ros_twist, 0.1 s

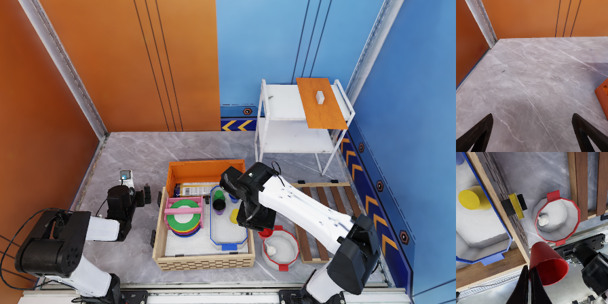R 170 -139 185, -2 -13 -99, -29 -95 13, 4. L 383 320 82, 90 16 -41, 13 -99 -9, 97. Camera -140 -52 891, 65 0 -76, -1 -100 -1

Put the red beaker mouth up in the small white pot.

right_twist: {linear: {x: 0.008, y: -0.060, z: -0.074}, angular: {x: 0.03, y: -0.01, z: -0.21}}
right_gripper: {position: 0.000}
left_twist: {linear: {x: 0.000, y: 0.000, z: 0.000}, angular: {x: 0.00, y: 0.00, z: 0.00}}
left_gripper: {position: 0.097}
